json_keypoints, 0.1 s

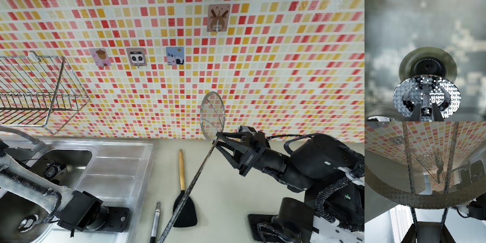R 133 -82 303, 44 90 9, -17 18 -97, 26. L 102 637 -90, 4 -1 -100, -1 -100 1, 12. Camera -80 -4 565, 73 6 -68, 5 -100 -3
{"right": {"points": [81.1, -189.2, 292.1, 137.4, -86.0, 325.4, 129.5, -77.6, 281.2]}, "left": {"points": [97.3, 638.0, 29.6, 102.2, 620.9, -90.2, 102.4, 652.9, -90.5]}}

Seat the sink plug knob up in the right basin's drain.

{"right": {"points": [84.3, -177.4, 305.5, 131.8, -76.9, 351.8, 132.0, -70.3, 332.9]}, "left": {"points": [97.7, 636.0, 18.0, 100.4, 624.8, -101.9, 100.9, 644.8, -102.1]}}
